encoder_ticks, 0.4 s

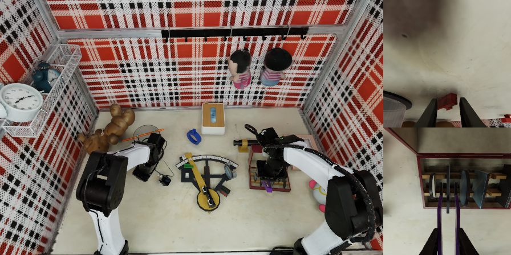R joints 15 92 64 -59 1 20, 279 -234 90, 4 -1 -100, -10 -99 0, 24. L joints -16 109 65 -41 -22 101, 349 269 21, 16 34 -93, -89 45 0, 26. Camera -124 52 898, 64 0 -77, -1 -100 -1
2224,3096,2771,1379,2060,2280,24,1871,3292,2784,1581,1801,3200,26

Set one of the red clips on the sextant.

2224,3096,2770,1380,2059,2281,0,1871,3292,2784,1581,1800,3200,0
